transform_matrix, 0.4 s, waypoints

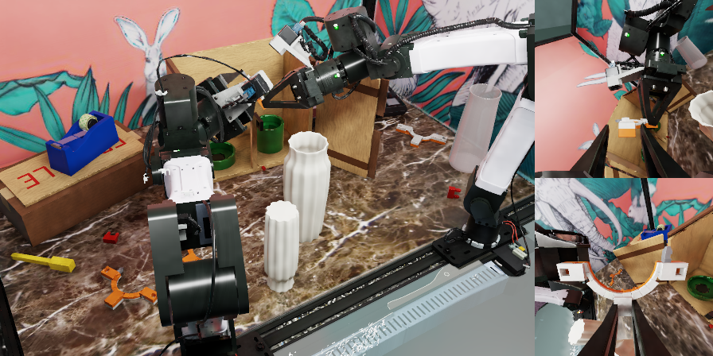R 282 24 278, 29 90 -33, 81 -42 -42, 19. L 273 81 327, 45 -89 5, -56 -33 -76, 43. Camera -474 480 797, 67 -40 -62, -51 -86 0
right matrix: 0.510 0.809 0.293 0.282 0.144 -0.416 0.898 0.024 0.848 -0.415 -0.329 0.278; gripper: 0.019
left matrix: -0.698 -0.556 0.451 0.273 -0.316 -0.326 -0.891 0.081 0.642 -0.765 0.052 0.327; gripper: 0.043

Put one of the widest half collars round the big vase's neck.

right matrix: 0.509 0.809 0.294 0.282 0.143 -0.416 0.898 0.024 0.849 -0.415 -0.327 0.278; gripper: 0.008
left matrix: -0.691 -0.564 0.452 0.271 -0.316 -0.326 -0.891 0.081 0.650 -0.759 0.047 0.327; gripper: 0.005
